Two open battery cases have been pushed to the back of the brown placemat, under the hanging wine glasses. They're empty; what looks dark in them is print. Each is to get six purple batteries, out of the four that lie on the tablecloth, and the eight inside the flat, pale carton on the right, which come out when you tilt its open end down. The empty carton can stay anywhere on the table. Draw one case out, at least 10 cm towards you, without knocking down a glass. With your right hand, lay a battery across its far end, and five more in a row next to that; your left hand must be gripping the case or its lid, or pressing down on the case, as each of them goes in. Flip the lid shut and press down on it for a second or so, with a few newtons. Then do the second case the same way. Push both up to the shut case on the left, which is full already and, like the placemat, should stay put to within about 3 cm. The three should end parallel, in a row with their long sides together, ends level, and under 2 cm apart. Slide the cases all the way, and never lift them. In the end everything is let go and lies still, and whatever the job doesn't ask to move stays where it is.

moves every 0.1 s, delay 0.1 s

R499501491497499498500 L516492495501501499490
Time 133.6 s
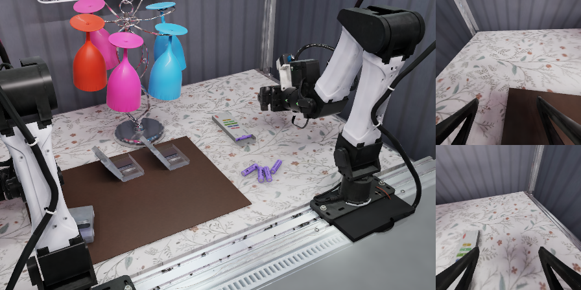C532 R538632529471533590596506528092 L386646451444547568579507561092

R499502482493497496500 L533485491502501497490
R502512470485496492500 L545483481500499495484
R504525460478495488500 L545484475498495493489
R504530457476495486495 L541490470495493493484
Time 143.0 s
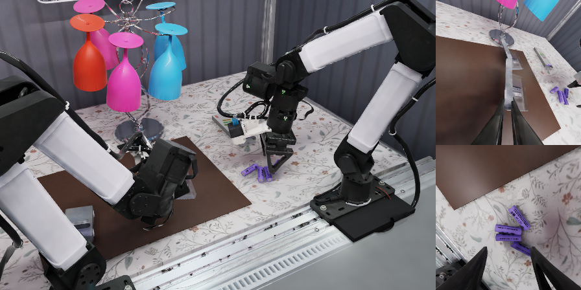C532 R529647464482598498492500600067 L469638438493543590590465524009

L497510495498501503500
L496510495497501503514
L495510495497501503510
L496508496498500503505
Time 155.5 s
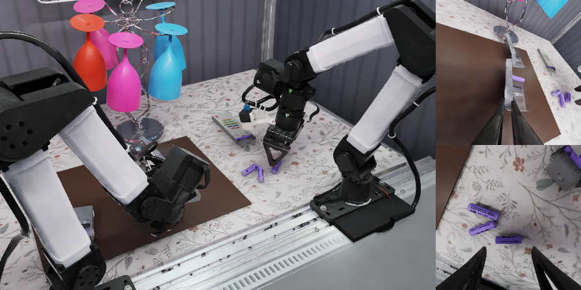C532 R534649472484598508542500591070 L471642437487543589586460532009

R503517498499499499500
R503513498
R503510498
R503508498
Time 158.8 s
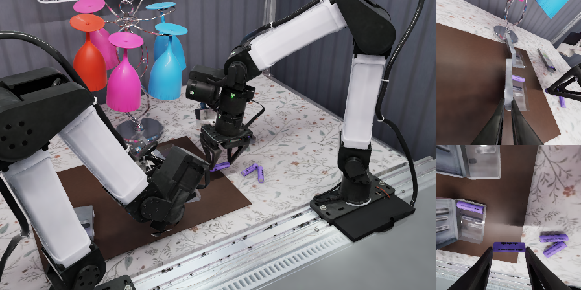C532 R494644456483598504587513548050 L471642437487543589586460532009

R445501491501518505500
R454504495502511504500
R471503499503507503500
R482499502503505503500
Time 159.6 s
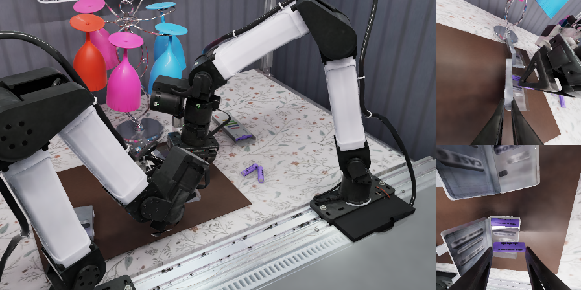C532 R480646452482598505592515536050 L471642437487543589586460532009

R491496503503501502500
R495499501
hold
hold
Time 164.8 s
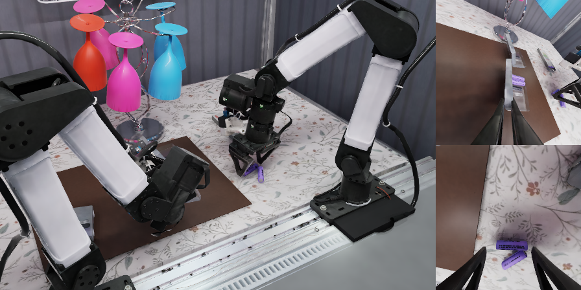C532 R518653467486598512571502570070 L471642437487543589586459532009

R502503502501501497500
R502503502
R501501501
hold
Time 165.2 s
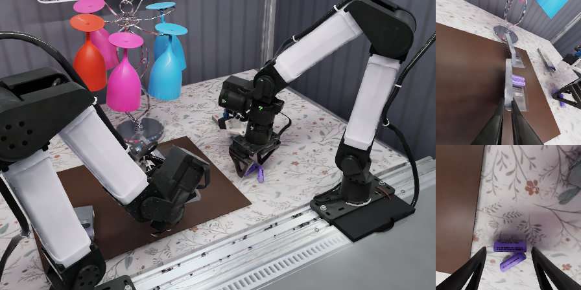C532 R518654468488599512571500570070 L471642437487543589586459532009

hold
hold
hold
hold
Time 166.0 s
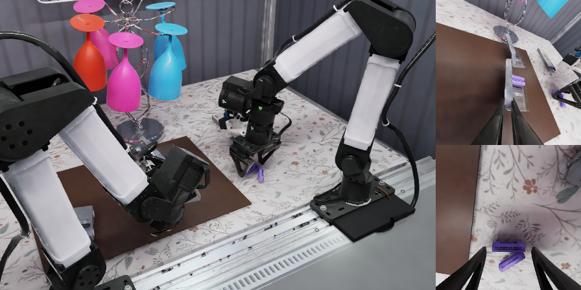C532 R519654468489599513572499569070 L471642437487543589586459532009

R499499500
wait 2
R499499500500500501495
R499499500500500501495
R499499500500499500492
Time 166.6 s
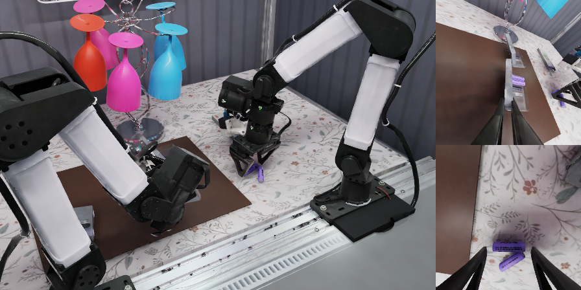C532 R519654468489599513572499569065 L471642437487543589586459532010

R499499500500499500492
R499499500500499501492
R500499500500500500492
R500495500500500500492
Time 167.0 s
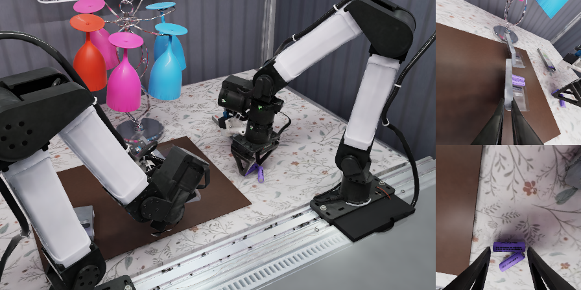C532 R518653468488599513572499569054 L471642437487543589586459532010

R500490500500500500492
R502482499499500500492
R504476498499500499495
R480476486496507502495
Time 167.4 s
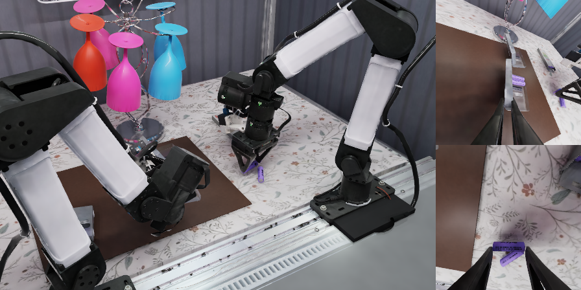C532 R518649468488598513572500569050 L471642437487543589586459532010

R456479474494515504506
R439487463490527506500
R436494459487537507500
R440501463487535505500
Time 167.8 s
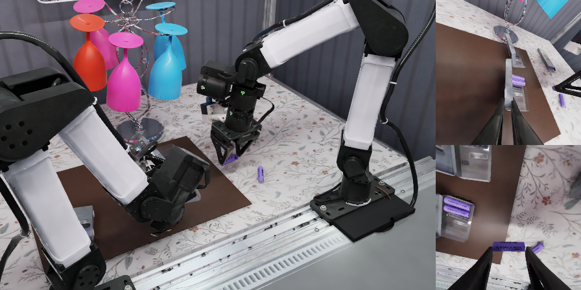C532 R500642460483598510581508558050 L471642437487543589586459532010

R441503466490528505500
R449509474493519503500
R458512481495512502500
R474511491497508501500
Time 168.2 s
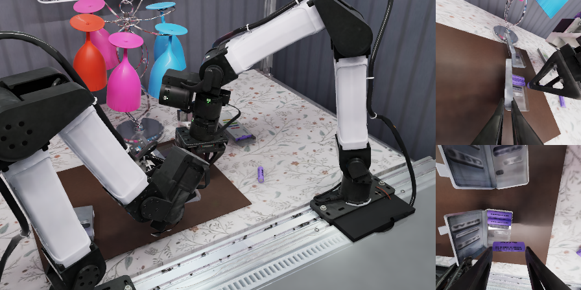C532 R482643451481598507591515539050 L471642437487543589586459532010

R486507496498505501500
R494503498499503501500
R496502498
R496502498
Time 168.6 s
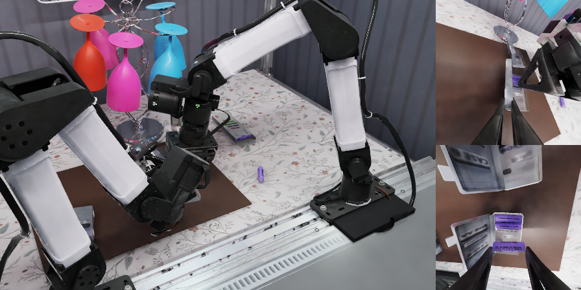C532 R480644450482598506592515535050 L471642437487543589586459532010

R496502498
R496502498
R497502498
R498502499
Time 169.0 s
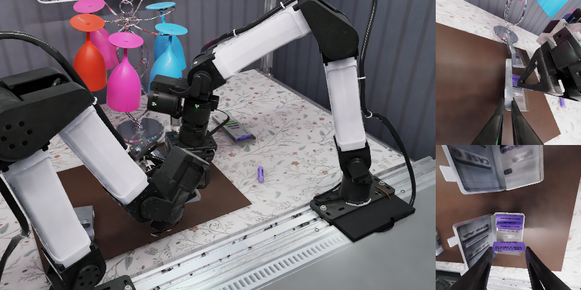C532 R479645450481598506592516535050 L471642437487543589586459532010

hold
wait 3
R498505501500499500500
R495511502
R495514502
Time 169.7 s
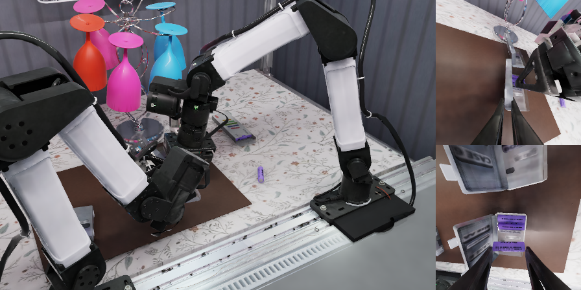C532 R478646450481598506592516535050 L471642437487543589586459532010

R495515502500498501500
R498511502
R503510502500499500500
R507509503
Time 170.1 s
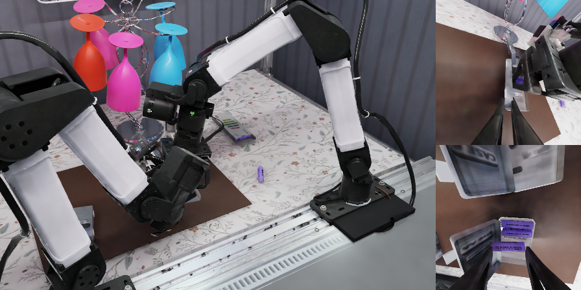C532 R476649450478597506592518535050 L471642437487543589586459532010

R508509504500499497500
R507507508500499497500
R507506512500499497500
R507505512
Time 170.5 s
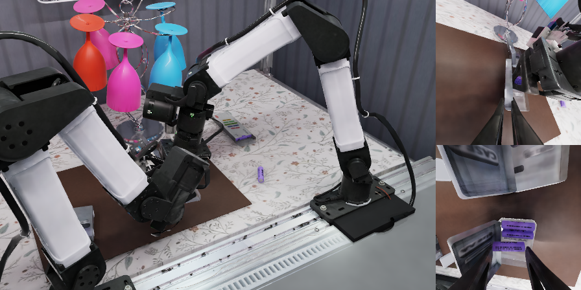C532 R476649450479598505592518536050 L471642437487544589586460532010

R507504509
R507503505
R507503505
R507503506501499498514
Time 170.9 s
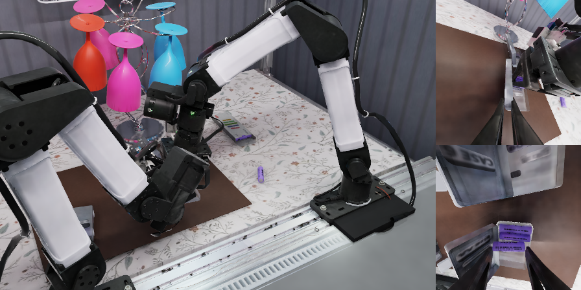C532 R476650451479598505592518536050 L471642437487544589586460532010

R507503505501499498510
R506503505501499498505
R506503502
R506503500
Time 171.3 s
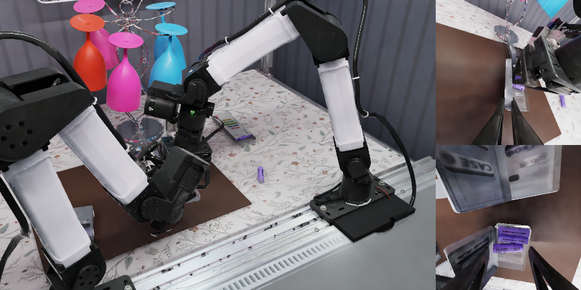C532 R476650453479598505591518537061 L471642437487544589586460532010

R505503500
R503501501
R503498501
R505497501
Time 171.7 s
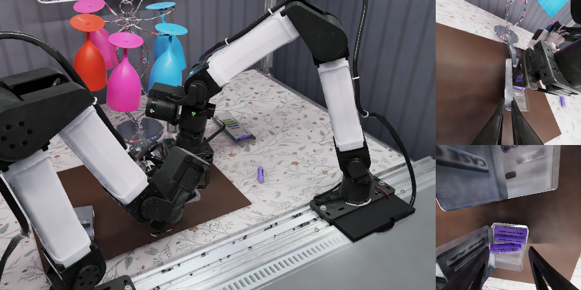C532 R477651452481598505591516537061 L471642437487544589586460532010

R509493501
R510488501
R518476504500502502500
R526466506501503503500
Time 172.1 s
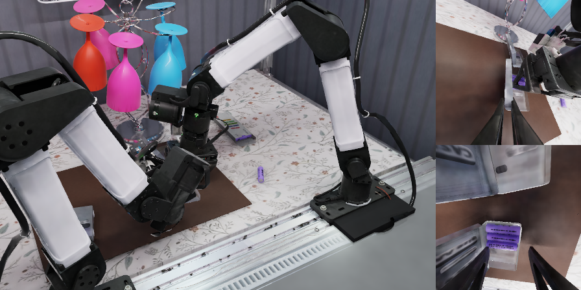C532 R481650452483598505592514537061 L471642437487543589586460532010

R535470509502490502500
R540480510504476500500
R542490509507457498508
R542495506508443497508
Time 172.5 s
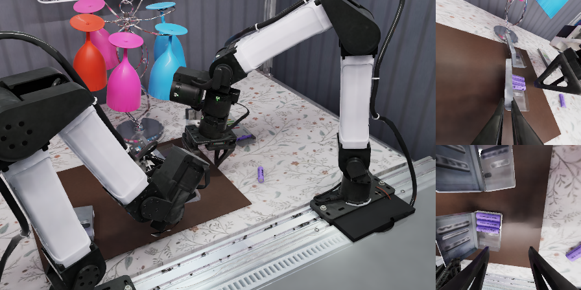C532 R494643457482598506585513551064 L471642437487543589586460532010

R540496505507440498507
R540496505506443499500
R539499506506446499500
R539501505506448499500
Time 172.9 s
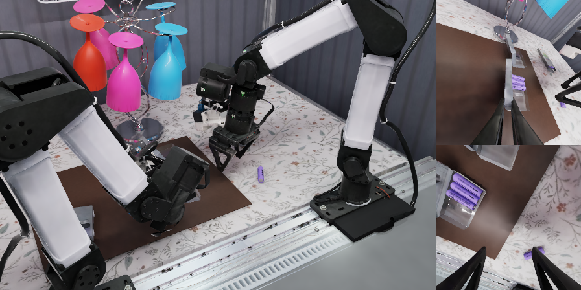C532 R509643460483599504548504587070 L471642437487543589586460532010

R537503505504455500500
R536504506503463500500
R529507504501475501500
R522510502500484501500
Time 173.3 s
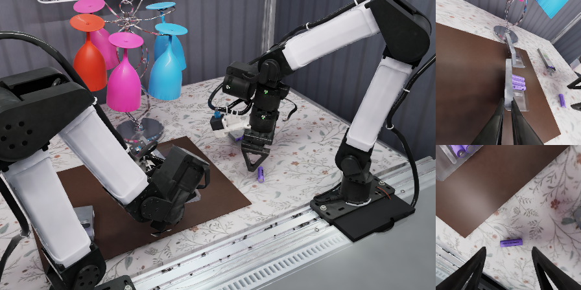C532 R522646464485599503515499599070 L471642437487543589586460532010

R511507498499490502500
R500502498499494503500
R493497498499496505500
R492496498499498505500
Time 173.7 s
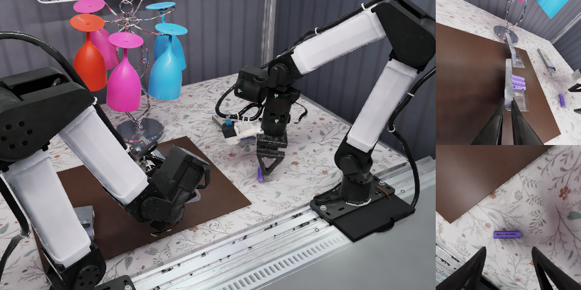C532 R527648464487599503508498600070 L471642437487543589586460532010

R493497497498499504500
R494497497498499504500
R495498497498500503500
R496498498
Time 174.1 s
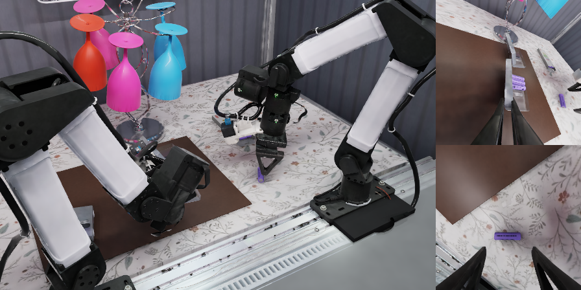C532 R525648464484599502507500600070 L471642437487543589586460532010

R498499499
hold
hold
hold
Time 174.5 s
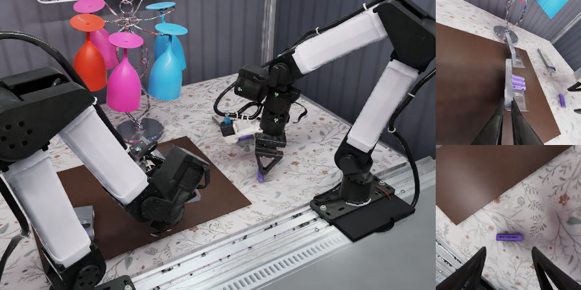C532 R525648463483599501506500600070 L471642437487543589586460532010

hold
R499505501
R499511500
R498514501501501501500
R498516501
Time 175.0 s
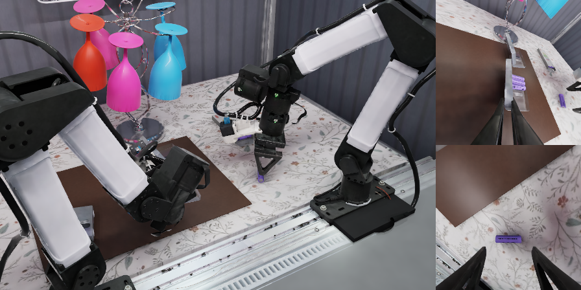C532 R525649464482598501507500600070 L471642437487543589586460532010

R499515501
R501513500500501499500
R502510499
R502507499
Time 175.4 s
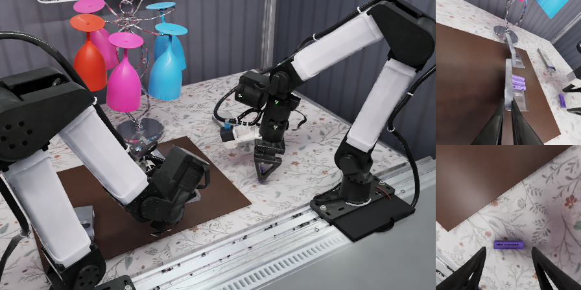C532 R524652464481598502507500600070 L471642437487543589586460532010

R501505499
R502505499
R503505499
R503505499
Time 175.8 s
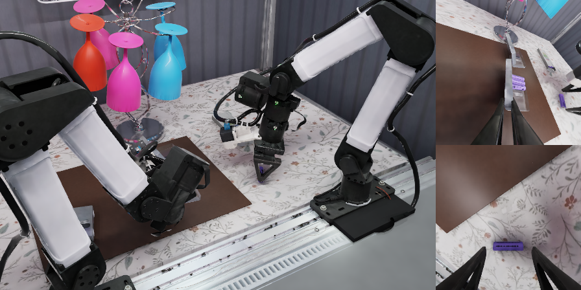C532 R524652464481598502508500600070 L471642437487543589586460532010

R503504499
R502503499
hold
hold
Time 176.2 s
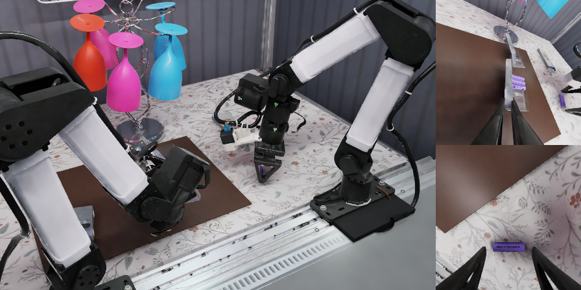C532 R525653463482598501508500600070 L471642437487543589586460532010

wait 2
R501500501500500499495
R500499501500500499495
R500499500500500500492
R500498500500499500492
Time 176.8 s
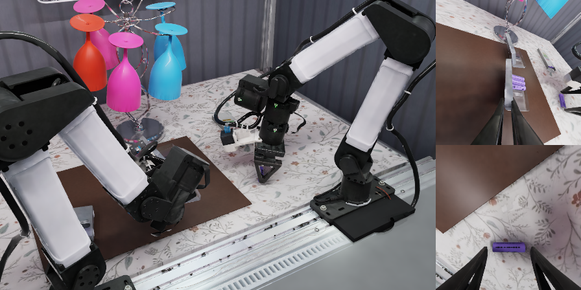C532 R525654464483599501508500600064 L471642437487543589586460532010

R499498501500500500492
R499498500500500500492
R499493500500500500492
R499488500500500500492
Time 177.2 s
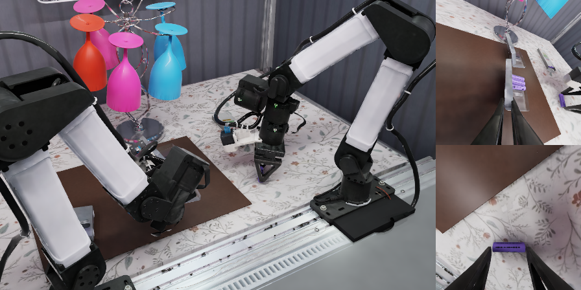C532 R525654463483599501508500600051 L471642437487543589586460532010

R498479501500500501492
R497472502501500502495
R482474495498513502495
R468479486495526501506
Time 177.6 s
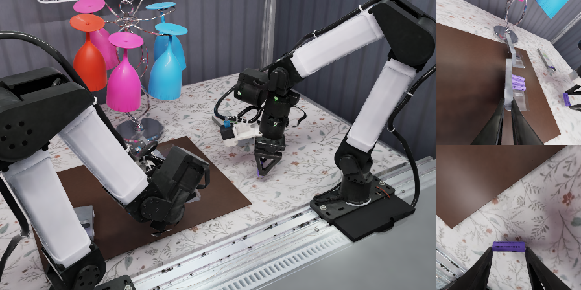C532 R524648464482598502510500599050 L471642437487543589586460532010

R457485480492546501500
R453489480490562502500
R452490482490565502500
R451491484491562503500
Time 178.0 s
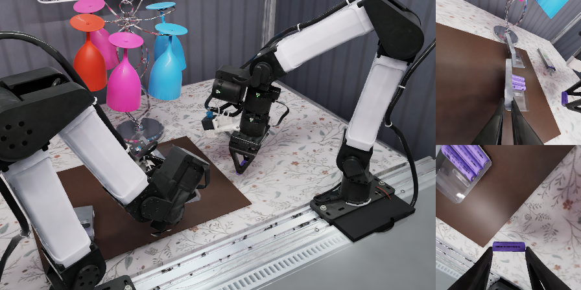C532 R509644456483599501551508586050 L471642437487543589586460532010

R449493483492556503500
R450495482493551503500
R450497483494541503500
R452499484496533503500
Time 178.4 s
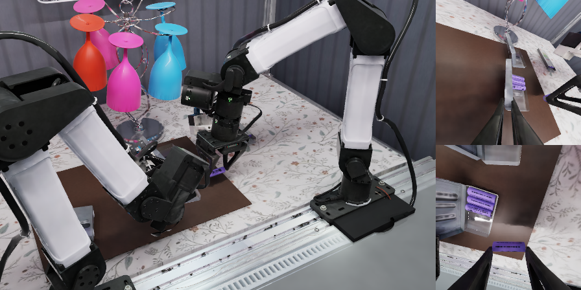C532 R494643449483599502584513552050 L471642437487543589586460532010

R457502489498523503500
R462505492499514502500
R475503497500508502500
R484500500501505502500
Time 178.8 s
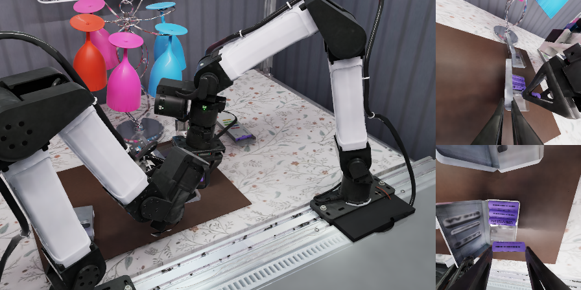C532 R483646446484599502592514537050 L471642437487543589586460532010

R491497501501503503500
R492496501502502503500
R492496501502501503500
R492496501502500503500
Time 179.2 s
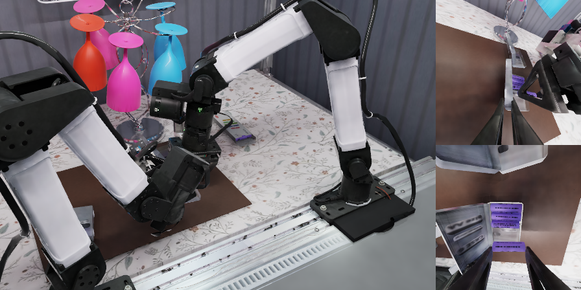C532 R482646446484599502593514534050 L471642437487543589586460532010

R492496501
R494497501
R496499501
hold
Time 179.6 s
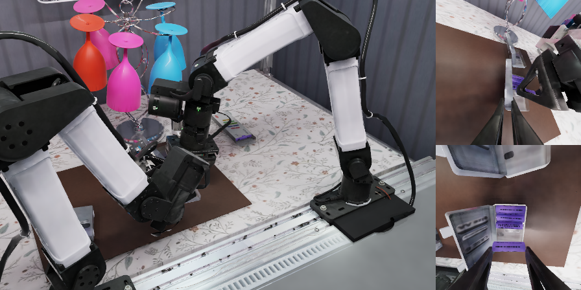C532 R480645446482598503592516535050 L471642437487543589586460532010

hold
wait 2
R498506500
R495511501500498500500
R494514501
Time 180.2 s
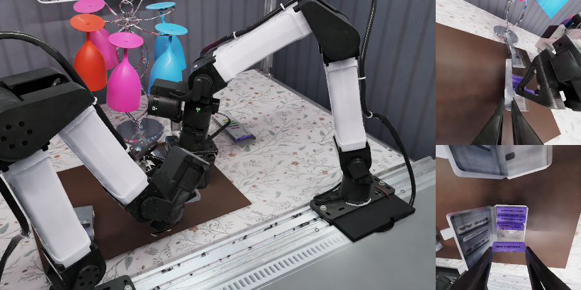C532 R480646446482598504592516535050 L471642437487543589586460532010

R495514501
R498511501
R502509500
R505508502
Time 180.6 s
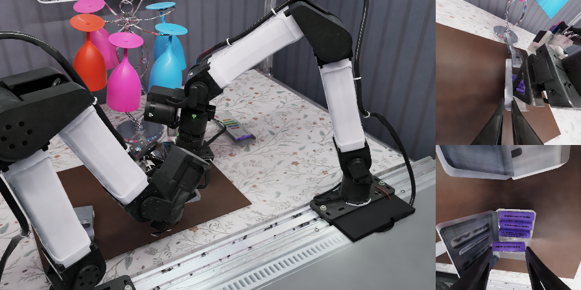C532 R477649446480598504592517535050 L471642437487543589586460532010

R507508503
R508506508
R507505511
R508505510499499497500
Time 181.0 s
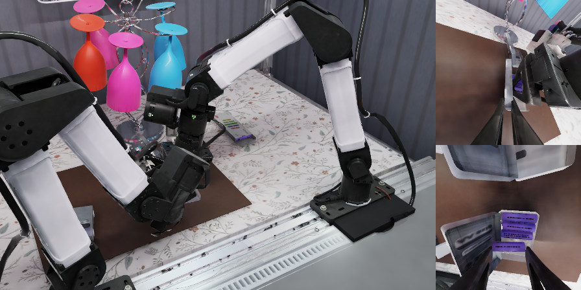C532 R477649447479598504591518536050 L471642437487543589586460532010

R508505507499500497500
R508505503499499497500
R508505503
R508505503499499497514
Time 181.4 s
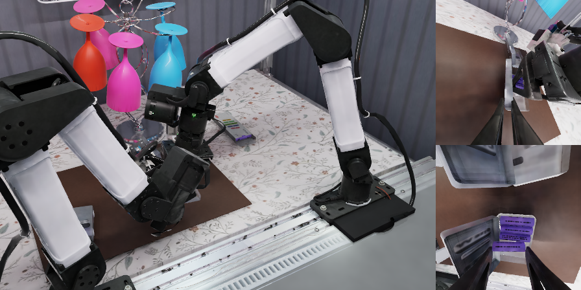C532 R477649448479598504591518536050 L471642437487543589586459532010

R508505503499500497510
R508505503
R507504500
R506504498
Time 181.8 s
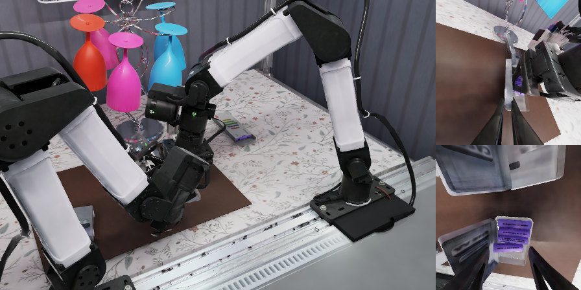C532 R478650450480598504592517536061 L471642437487543589586459532010

R505503497
R504502498
R504500499
R505498499
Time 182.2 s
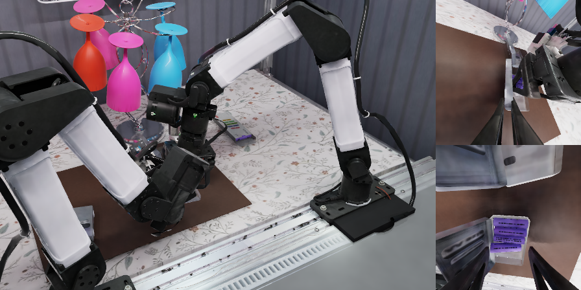C532 R479651449482598503592516536061 L471642437487543589586459532010

R508494500
R509489500
R518476503
R528465507500502502500
